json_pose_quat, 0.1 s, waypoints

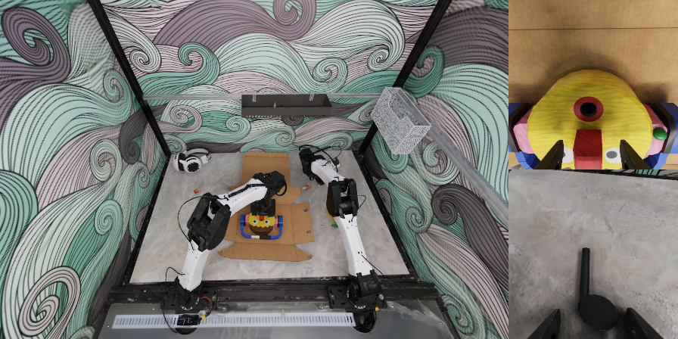R 562 -327 16, 27 -72 -64, -95 -29 -8, 56. L 308 31 67, 6 1 -100, -6 -100 -1, 48. Camera -128 62 890, 65 0 -76, -1 -100 -1
{"right": {"position": [0.562, -0.327, 0.016], "rotation": [0.222, 0.717, -0.555, 0.359], "gripper": 0.056}, "left": {"position": [0.308, 0.031, 0.067], "rotation": [0.006, -0.999, 0.028, -0.029], "gripper": 0.048}}

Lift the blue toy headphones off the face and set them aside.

{"right": {"position": [0.561, -0.332, 0.016], "rotation": [0.220, 0.713, -0.559, 0.360]}, "left": {"position": [0.299, 0.040, 0.100], "rotation": [0.012, -0.999, 0.028, -0.022]}}
